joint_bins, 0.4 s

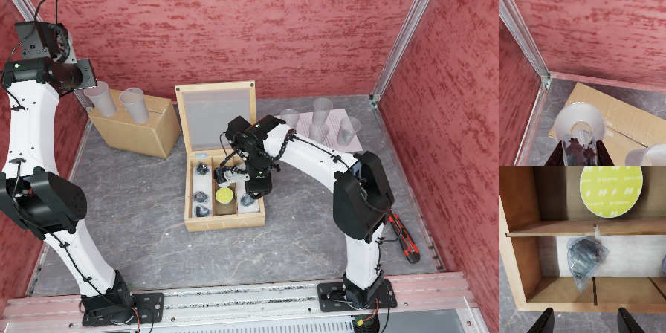R joints 40 111 95 -72 -4 -51, 280 -53 108, -2 8 -100, 100 3 -2, 49. L joints 10 114 128 -53 1 0, 531 393 324, 77 12 -62, 16 -99 0, 25. Camera -114 -22 821, 55 -2 -83, -5 -100 -1

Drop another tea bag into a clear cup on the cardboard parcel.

134 142 110 160 128 134 133 129 148 135 140 129 129 0
